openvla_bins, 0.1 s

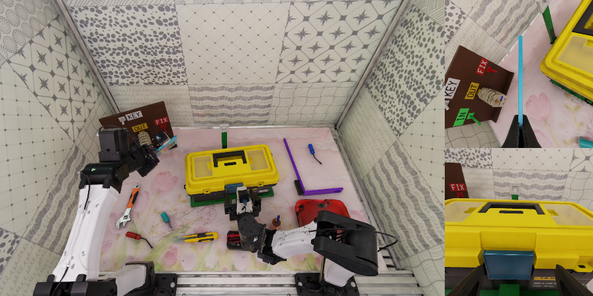R 62 162 806, -14 -72 68, 99 -14 5, 79. L -228 15 745, 26 -20 95, 64 77 -1, 4. Camera 895, -2 -62 -78

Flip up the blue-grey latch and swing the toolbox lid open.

126 135 136 128 128 128 214 122 129 131 121 130 123 0
